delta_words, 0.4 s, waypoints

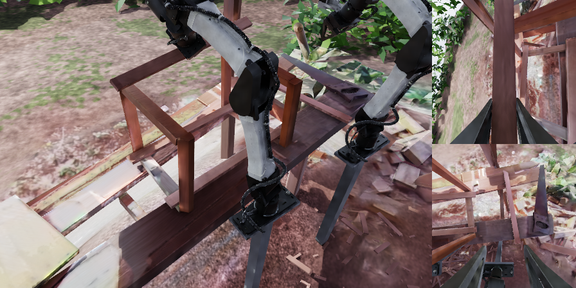R 394 502 1064, -27 89 38, 80 -1 60, 60. L -73 458 885, 10 71 70, 63 50 -60, 35. Camera 814, 0 69 72, 100 0 0

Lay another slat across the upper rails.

R right 0 open 1 L right 8 down 10 away 14 cw 4 tipleft 2 close 35
